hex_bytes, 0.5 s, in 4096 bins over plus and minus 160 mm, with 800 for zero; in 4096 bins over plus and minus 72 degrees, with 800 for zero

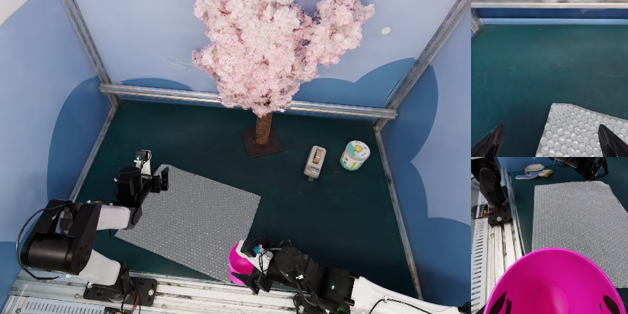R 39 758 179, -79 52 34, 41 1 91, 80. L -265 825 497, 8 44 89, 100 0 -9, 95. Camera 896, 2 83 56, 100 -3 0

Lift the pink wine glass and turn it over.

A6899B7157CC85C9C13A58208367A27EB8097BE0DD
